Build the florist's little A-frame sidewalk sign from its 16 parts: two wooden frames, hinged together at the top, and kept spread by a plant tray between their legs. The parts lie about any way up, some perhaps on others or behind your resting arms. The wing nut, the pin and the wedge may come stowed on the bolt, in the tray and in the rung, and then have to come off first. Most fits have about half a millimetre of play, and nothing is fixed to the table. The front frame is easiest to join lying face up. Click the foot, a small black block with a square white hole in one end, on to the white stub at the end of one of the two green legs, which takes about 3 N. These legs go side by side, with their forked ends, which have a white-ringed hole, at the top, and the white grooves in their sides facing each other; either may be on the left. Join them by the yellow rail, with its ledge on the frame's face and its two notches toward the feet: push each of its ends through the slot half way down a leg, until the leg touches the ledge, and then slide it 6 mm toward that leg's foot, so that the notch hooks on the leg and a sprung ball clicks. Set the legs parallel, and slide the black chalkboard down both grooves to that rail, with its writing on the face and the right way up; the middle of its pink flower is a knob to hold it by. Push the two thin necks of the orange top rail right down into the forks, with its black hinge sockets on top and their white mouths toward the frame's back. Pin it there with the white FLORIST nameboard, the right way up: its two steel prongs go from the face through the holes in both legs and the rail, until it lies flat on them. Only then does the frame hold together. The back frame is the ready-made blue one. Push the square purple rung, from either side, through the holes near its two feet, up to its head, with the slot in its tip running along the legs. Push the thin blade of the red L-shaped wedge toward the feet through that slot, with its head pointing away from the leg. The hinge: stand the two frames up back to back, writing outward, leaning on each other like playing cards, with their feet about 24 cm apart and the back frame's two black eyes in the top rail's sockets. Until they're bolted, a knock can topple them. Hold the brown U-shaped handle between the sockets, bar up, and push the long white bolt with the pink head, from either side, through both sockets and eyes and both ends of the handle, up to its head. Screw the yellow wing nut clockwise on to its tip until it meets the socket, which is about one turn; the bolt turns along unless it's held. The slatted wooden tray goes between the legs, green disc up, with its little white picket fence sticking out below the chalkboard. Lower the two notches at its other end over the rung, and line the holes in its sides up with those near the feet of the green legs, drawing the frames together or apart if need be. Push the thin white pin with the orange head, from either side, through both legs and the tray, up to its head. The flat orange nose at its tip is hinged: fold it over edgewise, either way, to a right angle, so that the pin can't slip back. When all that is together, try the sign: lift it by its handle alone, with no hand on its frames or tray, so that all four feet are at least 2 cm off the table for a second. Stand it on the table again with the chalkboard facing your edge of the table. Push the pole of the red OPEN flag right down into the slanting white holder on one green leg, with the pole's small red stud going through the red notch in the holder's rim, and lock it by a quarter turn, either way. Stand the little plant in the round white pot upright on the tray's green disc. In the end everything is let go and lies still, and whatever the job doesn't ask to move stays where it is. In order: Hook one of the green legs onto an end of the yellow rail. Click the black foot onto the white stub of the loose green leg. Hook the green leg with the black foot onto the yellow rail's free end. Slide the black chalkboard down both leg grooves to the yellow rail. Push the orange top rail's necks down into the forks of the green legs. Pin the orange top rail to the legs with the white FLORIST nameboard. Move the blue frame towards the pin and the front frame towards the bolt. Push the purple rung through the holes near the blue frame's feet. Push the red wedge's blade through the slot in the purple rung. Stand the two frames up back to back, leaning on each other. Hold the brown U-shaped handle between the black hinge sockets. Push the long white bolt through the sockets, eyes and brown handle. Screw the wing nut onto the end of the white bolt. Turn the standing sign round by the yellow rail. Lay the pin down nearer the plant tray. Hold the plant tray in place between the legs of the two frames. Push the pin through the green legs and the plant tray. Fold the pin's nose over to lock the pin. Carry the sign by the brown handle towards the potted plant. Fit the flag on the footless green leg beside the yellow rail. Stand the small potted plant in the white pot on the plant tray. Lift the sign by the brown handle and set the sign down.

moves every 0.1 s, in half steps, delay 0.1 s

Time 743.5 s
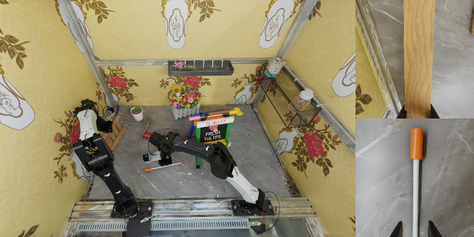C549 R473709342474596493478501598028 L393683383504596526596503473022

L500496500
L498494504
L497494506
L497498506
L498504504
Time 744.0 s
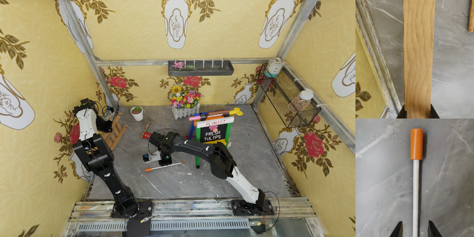C549 R472709342474596493478501598028 L394681382505597526596503473022

L500506502
L500506502
hold
hold
hold
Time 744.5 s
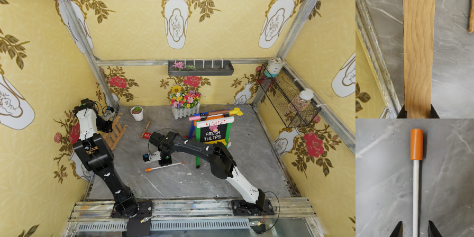C549 R472709342474596493478501598028 L394682382505597525596502473022

hold
R517470484499512506500 L525486488499510508490
R533440469495522512500 L550472476499520516490
R554396451492536519500 L579458459498532526490
R548342448495544531500 L594438448501540534490
R542318448497550538500 L587428444506546542490
R543326444495552537500 L577436441506548548490
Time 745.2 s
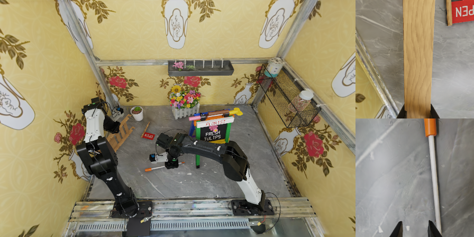C549 R483700335470595493494506600028 L408678379501597524590509458022

R549350438489552531500 L565460438503554554490
R553366437486554527500 L555476441503558560490
R552370447479556530500 L546482448508564566490
R551366457473560532500 L538480455512566569490
R546364472465562537500 L531476463514564569490
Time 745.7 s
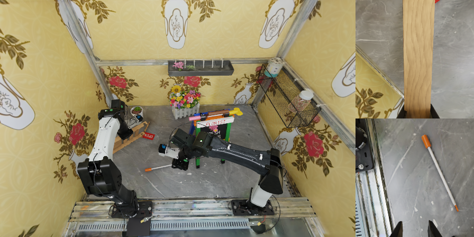C549 R492672324450587500523513597028 L426672367485595528561531428022

R540366478457564540500 L526474472516558567490
R537368483451564542505 L526478476520558567490
R533364489450566547505 L530482473522560570490
R531354489450566549500 L530484473526560572490
R529342489450566552500 L530482477534558573490
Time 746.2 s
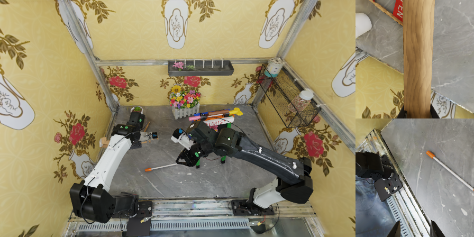C549 R498650321433574503550543575033 L439671358470584545509550414022

R524348496456562552500 L527482484540554573490
R518364502460556550500 L529482487542552573490
R498392518468548543500 L531478491546550570490
R477412532471542539500 L535474491548546568490
R452438548479534534500 L547474488552542562490
